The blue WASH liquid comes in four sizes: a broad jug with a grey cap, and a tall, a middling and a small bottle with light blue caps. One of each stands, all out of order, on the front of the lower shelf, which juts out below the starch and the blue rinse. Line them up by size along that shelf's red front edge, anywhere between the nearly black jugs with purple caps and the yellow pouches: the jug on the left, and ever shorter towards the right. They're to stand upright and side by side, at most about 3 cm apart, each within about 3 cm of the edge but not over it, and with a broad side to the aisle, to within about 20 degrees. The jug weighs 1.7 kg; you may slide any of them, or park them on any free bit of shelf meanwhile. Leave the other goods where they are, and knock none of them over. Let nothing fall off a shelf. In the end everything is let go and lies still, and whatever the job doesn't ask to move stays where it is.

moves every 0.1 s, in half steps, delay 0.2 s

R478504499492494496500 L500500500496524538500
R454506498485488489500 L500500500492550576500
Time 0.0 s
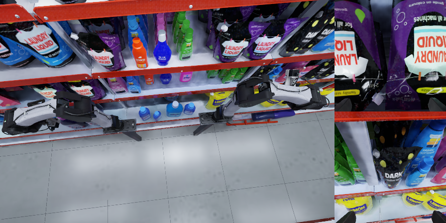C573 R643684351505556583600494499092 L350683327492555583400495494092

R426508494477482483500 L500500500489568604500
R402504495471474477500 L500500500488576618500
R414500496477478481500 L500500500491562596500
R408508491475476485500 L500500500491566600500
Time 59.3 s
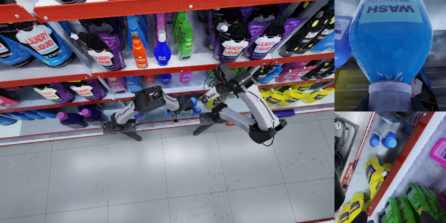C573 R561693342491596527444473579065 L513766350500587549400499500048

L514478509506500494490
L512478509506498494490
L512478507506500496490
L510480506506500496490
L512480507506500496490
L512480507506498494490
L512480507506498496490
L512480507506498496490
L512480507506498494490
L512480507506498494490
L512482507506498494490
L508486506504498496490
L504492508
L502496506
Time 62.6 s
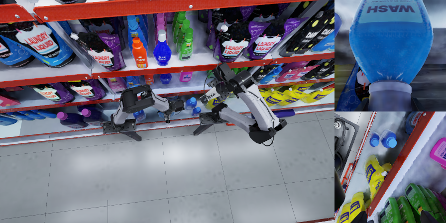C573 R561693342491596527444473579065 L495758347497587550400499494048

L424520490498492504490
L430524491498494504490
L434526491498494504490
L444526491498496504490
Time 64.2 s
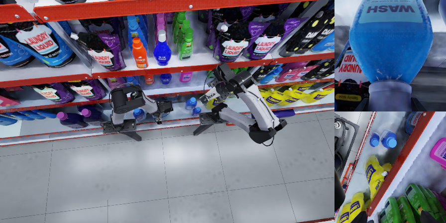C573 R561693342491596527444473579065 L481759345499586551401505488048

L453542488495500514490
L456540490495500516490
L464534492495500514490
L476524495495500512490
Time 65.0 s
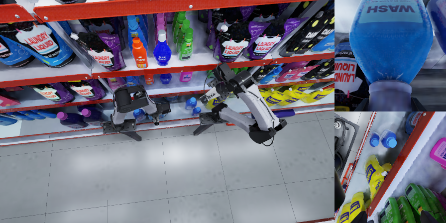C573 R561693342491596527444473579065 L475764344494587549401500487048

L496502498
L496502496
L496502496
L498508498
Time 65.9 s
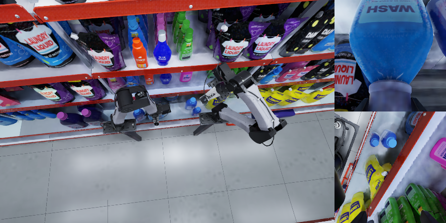C573 R561693342491596527444473579065 L475765344493587549401499487048

L489506477490502504526
L492492462482502503505
L496468454480502501500
L501446448478502501500
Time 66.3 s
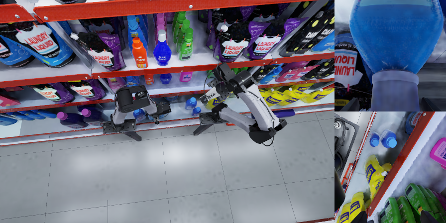C573 R561693342491596527444473579065 L476763348493582556401501487075

L486442425478496507500
L465448404477492515500
L433496391487482525500
L405538389494470534500
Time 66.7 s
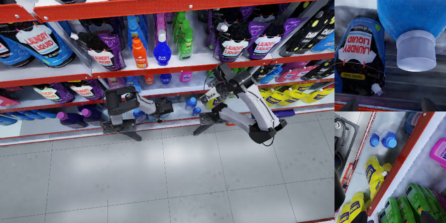C573 R561693342491596527444473579065 L482749347500579562401509488076

L402556415492470534500
L389570428496466532500
L387570432503462528500
L391568435503464528500
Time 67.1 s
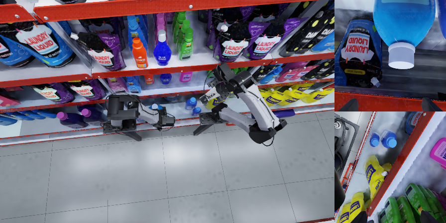C573 R561693342491596527444473579065 L479748335494573568401506484076

L383572444509462528500
L372566462517456527500
L381552472511460527500
L373536484511460529500
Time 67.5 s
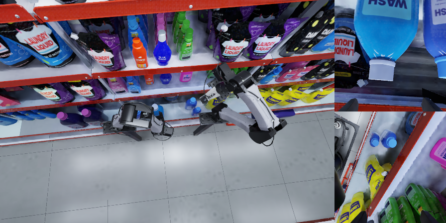C573 R561693342491596527444473579065 L473756329485565574403506476076

L376518494511460527500
L372518496513462531500
L374512494510466535500
L382502494506468534500
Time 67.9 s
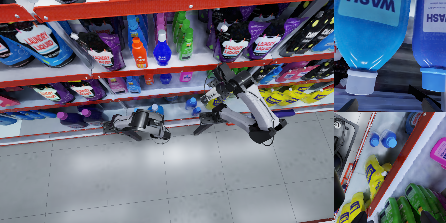C573 R561693342491596527444473579065 L466762328478557579406510466076

L388492494504470532500
L392488495502470534500
L390488495502472536500
L386488494500472540500
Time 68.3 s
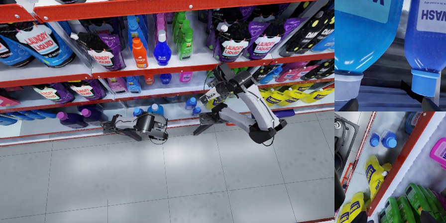C573 R561693342491596527444473579065 L461764330474551582409514462076

L386486496500472540500
L386484496500472540500
L390484495500472540500
L396484491498474540500
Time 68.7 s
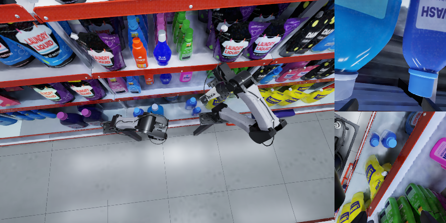C573 R561693342491596527444473579065 L460764330472549583410516460076

L398484489496476540500
L400484489494476540500
L402484489494476540500
L402484489494476540500
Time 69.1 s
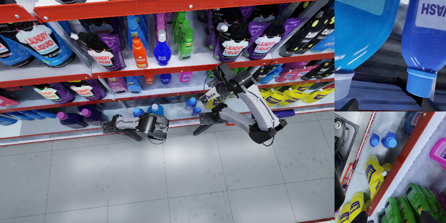C573 R561693342491596527444473579065 L459764331471547583410517459076

L408486489492476538500
L423488486490476532500
L443492483491478524500
L459496484491482516500
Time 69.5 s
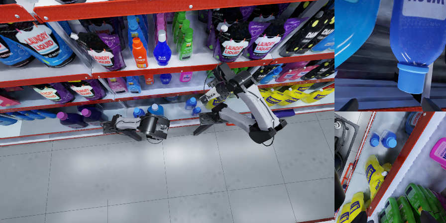C573 R561693342491596527444473579065 L453762331466543583410510458076

L469498486491486512500
L479500489494488508500
L486502491494492504500
L494502494
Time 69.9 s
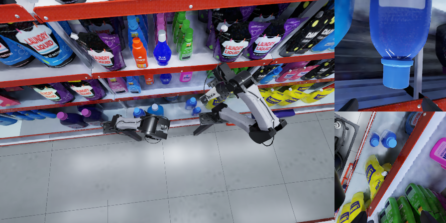C573 R561693342491596527444473579065 L448761330458542580412503452076

L500502496
hold
hold
hold
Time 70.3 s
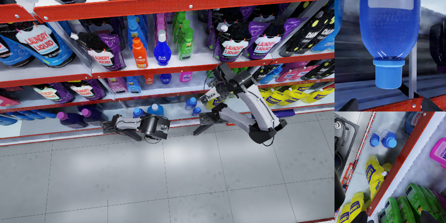C573 R561693342491596527444473579065 L446762329454543578414500449076

hold
L504500502
L504500502
L504500500
L506500500
L506502500
L497510518
L491516530
L490518532
L494524532500504496500
L501528528500506494500
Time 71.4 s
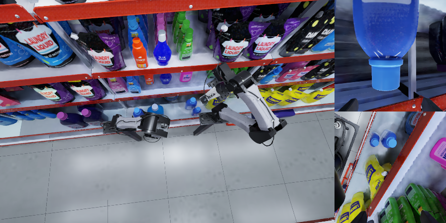C573 R561693342491596527444473579065 L443761331453542577414499448076

L501528528502506494500
L497526526502504496500
L499522520502504496500
L499522518502504496489
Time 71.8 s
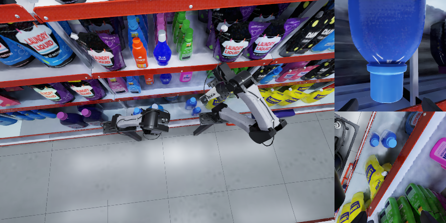C573 R561693342491596527444473579065 L442763335453543577414499448076

L497522518502504496489
L495522520502504496493
L493520520
L497518516
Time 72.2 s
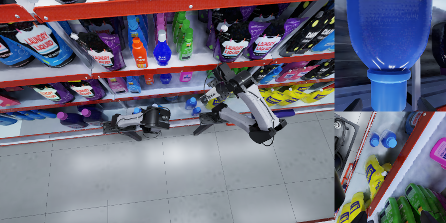C573 R561693342491596527444473579065 L442764337453543577414499449066

L502516510
L504514508
L502514506
L502512506
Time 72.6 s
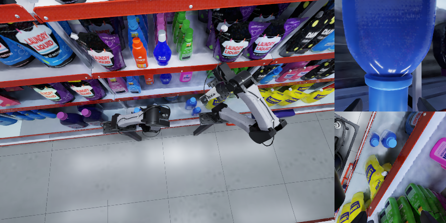C573 R561693342491596527444473579065 L441765339454543578414500449066

L502512506
L502510504
L502508504
L502504502
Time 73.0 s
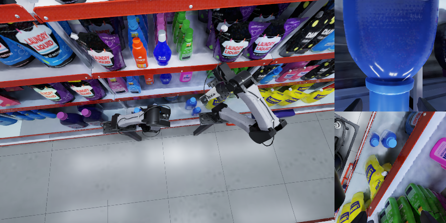C573 R561693342491596527444473579065 L441766339455543578414500450066

hold
hold
hold
hold
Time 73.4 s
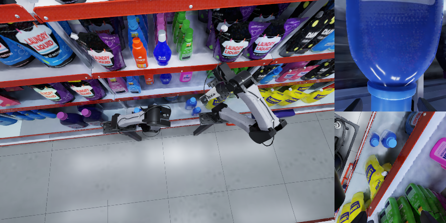C573 R561693342491596527444473579065 L441767339456543579413502450066

L500500500498500502460
L500500500500500502460
L500500500500500500460
L500500498500500500460
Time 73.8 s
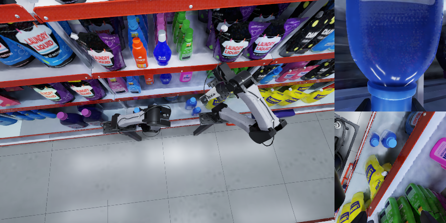C573 R561693342491596527444473579065 L441767339456543579413501450044

L500500498500500500460
L500500498500500500460
L500488500
L500478500
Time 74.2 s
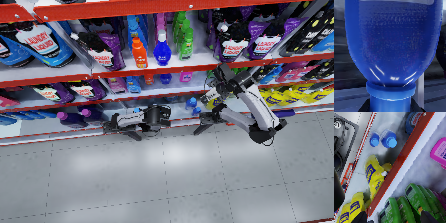C573 R561693342491596527444473579065 L441767339456543579413501450041

L500468500
L500460500
L500460500
L496462504502502506490
L490462506504504510490
L488462505503504512490
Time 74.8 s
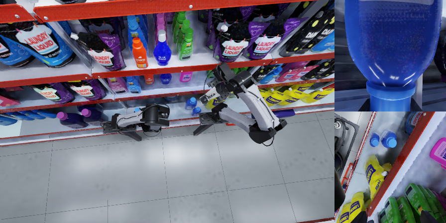C573 R561693342491596527444473579065 L442767339456547577415505448041

L488462507505504512490
L492462508505506512490
L492466508505506512490
L490468507505506514490
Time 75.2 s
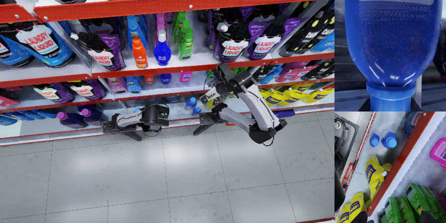C573 R561693342491596527444473579065 L442766338456547576415505448041

L488472507505506514490
L488476505505504514490
L490482504503504512490
L494490502502502508490
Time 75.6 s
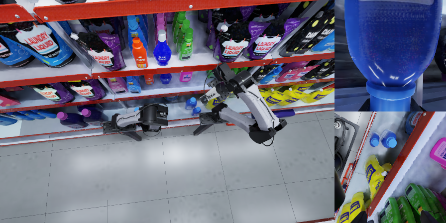C573 R561693342491596527444473579065 L442764339456546577414504449041

L498496502
hold
hold
hold
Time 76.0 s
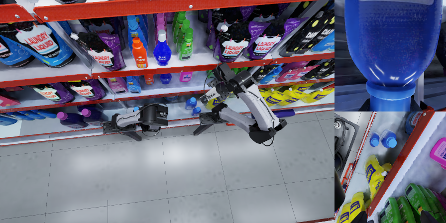C573 R561693342491596527444473579065 L441762339456543579413502450041

hold
L493500490498494502490
L489500479498486504490
L489502473498484504490
L490506467498482504490
L488506467498482504490
L480504467498480508490
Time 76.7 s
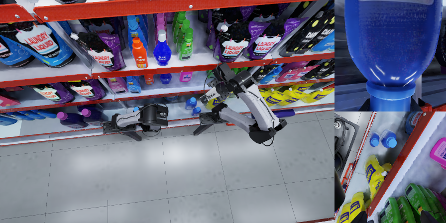C573 R561693342491596527444473579065 L442761338454543577415501448041

L474500467500478510490
L470498464499478512490
L472496461499478512490
L474496459499478512490
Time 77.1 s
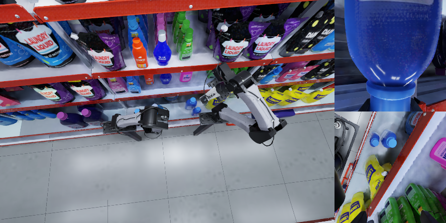C573 R561693342491596527444473579065 L443762335451544575417502444041

L476496459499478512490
L476494457499476512490
L474490455501476514490
L474488455501474516490
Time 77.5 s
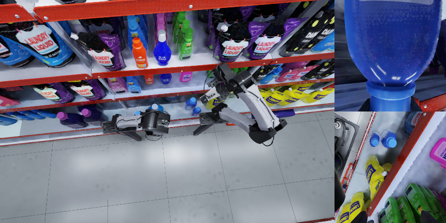C573 R561693342491596527444473579065 L444762331448544573419502441041

L472484451501474516490
L470480450503474518490
L477476445503476520490
L485472439505478522490
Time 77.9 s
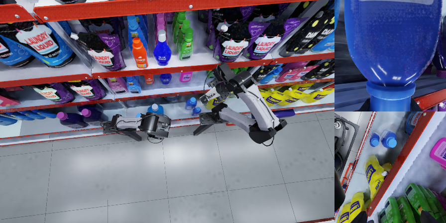C573 R561693342491596527444473579065 L446762326445545570422503437041

L507474440505488518490
L525476445505498516490
L536478462505510516490
L541482478505518516490
